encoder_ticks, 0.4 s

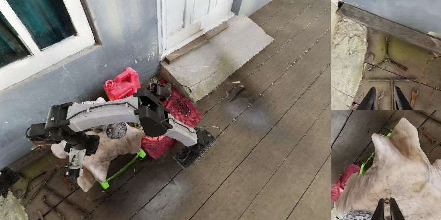R joints 56 124 122 -86 1 -78, 237 53 353, 2 2 -100, 72 69 3, 10. L joints 11 120 66 -7 -4 -8, 448 408 181, 45 17 -88, 35 -94 -1, 29. Camera -120 -17 1014, 39 -34 -85, -66 -75 -1
2684,3464,3436,1075,2058,1165,10,2175,3418,2803,1969,2000,1955,29

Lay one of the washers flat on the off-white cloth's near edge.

2681,3513,3478,1056,2056,1141,5,2175,3418,2803,1969,2000,1955,30
